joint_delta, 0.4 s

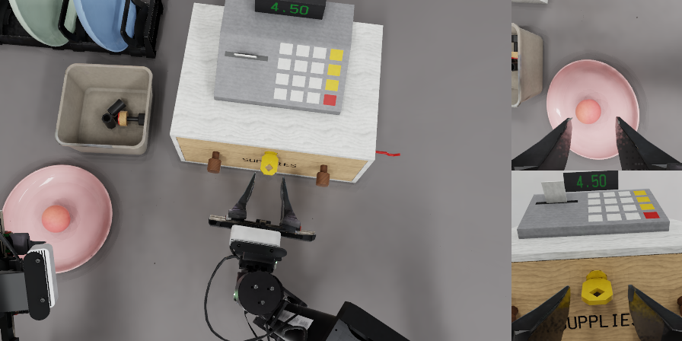R joints 57 122 48 84 60 -6, 365 -18 126, 100 -8 3, -8 -100 -5, 46. L joints 12 56 65 -74 16 95, 215 302 201, 41 -17 -90, -91 -11 -40, 32. Camera 160 5 907, 28 0 -96, 6 -100 2

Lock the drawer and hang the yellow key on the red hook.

R502498492469492504501 L500500500500500500499
